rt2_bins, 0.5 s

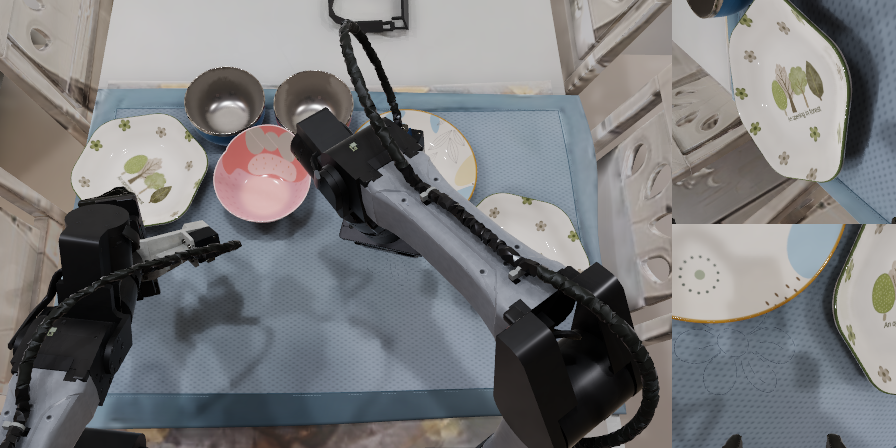R 284 -108 121, 14 -35 -93, -32 -90 29, 37. L 290 235 130, 76 14 -64, -63 -10 -77, 93. Camera -1 0 850, 38 -3 -92, -1 -100 3

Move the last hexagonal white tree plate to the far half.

0 123 110 115 82 149 162 152 134 128 146 126 118 128 0
